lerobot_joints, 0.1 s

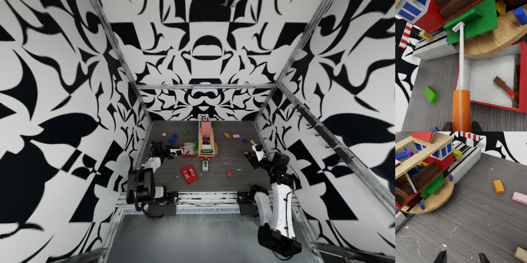R joints -22 33 40 -47 -47 -31, 214 -260 240, 75 48 -45, 53 -85 0, 25. L joints 8 79 32 7 47 84, 331 220 123, 58 -67 -46, -70 -14 -70, 15. Camera -116 79 904, 62 -1 -78, -1 -100 1
{"right_j1.pos": -21.8, "right_j2.pos": 33.0, "right_j3.pos": 39.9, "right_j4.pos": -47.3, "right_j5.pos": -46.7, "right_j6.pos": -31.1, "right_grip.pos": 27, "left_j1.pos": 7.7, "left_j2.pos": 78.8, "left_j3.pos": 31.8, "left_j4.pos": 6.7, "left_j5.pos": 47.3, "left_j6.pos": 84.4, "left_grip.pos": 17}

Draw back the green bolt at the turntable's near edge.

{"right_j1.pos": -21.8, "right_j2.pos": 33.0, "right_j3.pos": 39.9, "right_j4.pos": -47.3, "right_j5.pos": -46.7, "right_j6.pos": -31.1, "right_grip.pos": 27, "left_j1.pos": 5.9, "left_j2.pos": 77.3, "left_j3.pos": 33.8, "left_j4.pos": 3.1, "left_j5.pos": 46.4, "left_j6.pos": 85.2, "left_grip.pos": 0}
